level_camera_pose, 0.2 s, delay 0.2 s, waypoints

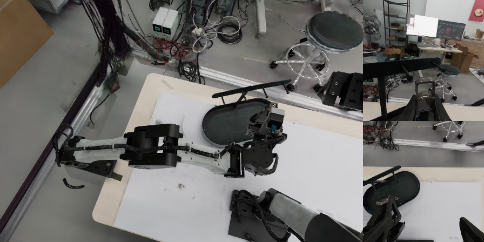R 372 401 212, 12 89 44, 97 0 -26, 94. L 266 535 242, 33 -8 94, 93 -15 -34, 21. Camera 704, 0 93 36, 100 0 0
R593600303512589544597500474094 L567634310533492594593485466021

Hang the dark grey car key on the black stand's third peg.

L565635315533493594593486466000
